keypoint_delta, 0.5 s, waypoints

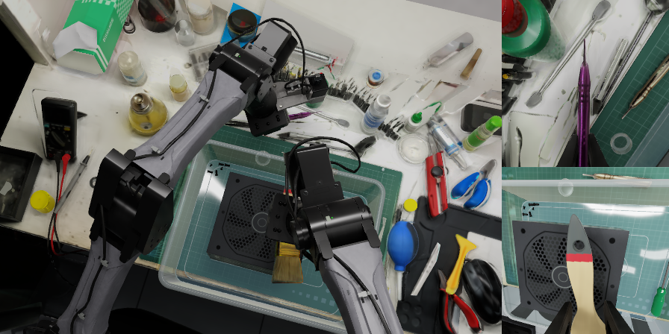R 65 819 162, -15 97 21, 97 19 -17, 32. L 44 905 373, 29 96 6, 26 -2 -97, 10. Camera 963, 0 96 29, 100 0 0

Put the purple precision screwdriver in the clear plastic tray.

R475516513512498513486495516 L475451486508496527508495506
